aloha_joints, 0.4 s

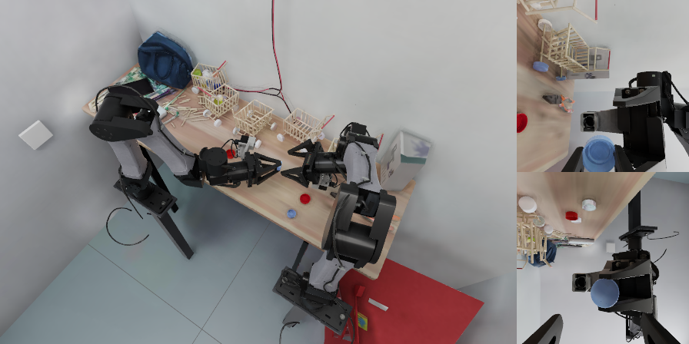R joints 16 95 71 -62 -62 94, 249 -82 191, -21 87 -45, -97 -23 1, 71. L joints -65 96 27 65 -19 -89, 234 -49 169, 70 -72 -6, 1 -7 100, 27. Camera -186 -247 907, 44 27 -86, 53 -85 0
[-1.132, 1.678, 0.479, 1.140, -0.337, -1.561, 0.30, 0.271, 1.665, 1.235, -1.076, -1.088, 1.644, 0.77]

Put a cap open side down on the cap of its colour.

[-1.135, 1.675, 0.478, 1.181, -0.323, -1.587, 0.18, 0.317, 1.697, 1.232, -1.066, -1.100, 1.610, 0.78]
